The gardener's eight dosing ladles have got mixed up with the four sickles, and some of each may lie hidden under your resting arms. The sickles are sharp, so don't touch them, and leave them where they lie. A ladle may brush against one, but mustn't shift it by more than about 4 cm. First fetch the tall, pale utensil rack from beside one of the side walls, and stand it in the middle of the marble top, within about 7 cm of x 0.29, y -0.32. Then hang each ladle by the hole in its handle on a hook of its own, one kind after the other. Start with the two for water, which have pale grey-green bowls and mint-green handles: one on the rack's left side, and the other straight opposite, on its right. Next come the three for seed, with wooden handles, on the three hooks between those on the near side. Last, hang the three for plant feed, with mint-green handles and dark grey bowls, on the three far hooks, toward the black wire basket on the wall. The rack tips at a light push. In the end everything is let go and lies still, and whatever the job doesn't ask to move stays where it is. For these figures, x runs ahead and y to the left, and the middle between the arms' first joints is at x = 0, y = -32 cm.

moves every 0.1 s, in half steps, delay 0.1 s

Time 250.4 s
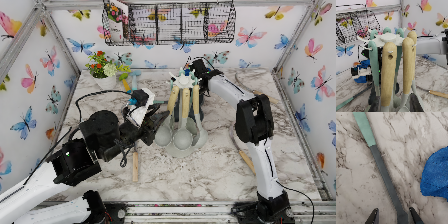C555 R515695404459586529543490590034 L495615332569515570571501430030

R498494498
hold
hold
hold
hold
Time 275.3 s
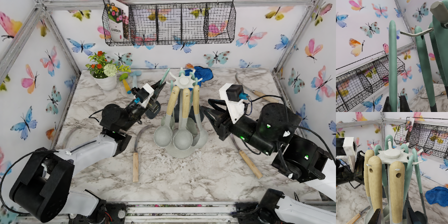C555 R524615335431516571571500570029 L495621365570464561571539442007

L502498500
L504498499
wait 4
L500498502505498503493
L500498502509496507493
L500498502513494508493
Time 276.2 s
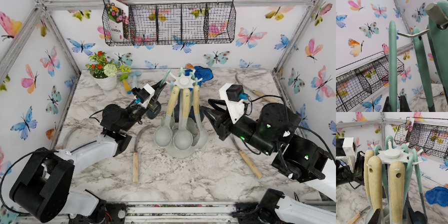C555 R524615335431516571571500570029 L495621365570464561571540442007

L500498502514492510493
L500498502515492510493
L500498502516492512493
L500498502511494509493
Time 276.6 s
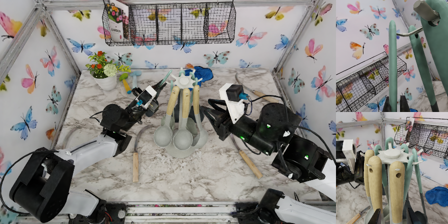C555 R524615335431516571571500570029 L495621364570464561570547447007

L500498502509496505493
L504502497502500502493
L507506495500502498493
L511510492495504497493
